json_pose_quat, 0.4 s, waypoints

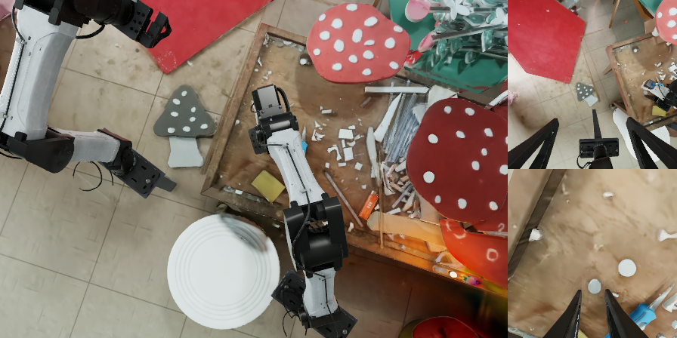R 281 40 23, 9 12 -99, 81 -58 0, 33. L 275 349 309, 44 -2 -90, -1 -100 2, 94. Camera 72 -66 1010, 12 9 -99, 60 -80 0
{"right": {"position": [0.281, 0.040, 0.023], "rotation": [0.032, -0.887, -0.456, -0.065], "gripper": 0.033}, "left": {"position": [0.275, 0.349, 0.309], "rotation": [0.012, 0.974, -0.004, 0.226], "gripper": 0.094}}

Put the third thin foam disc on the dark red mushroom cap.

{"right": {"position": [0.284, 0.042, 0.011], "rotation": [0.036, -0.887, -0.455, -0.074], "gripper": 0.034}, "left": {"gripper": 0.095}}
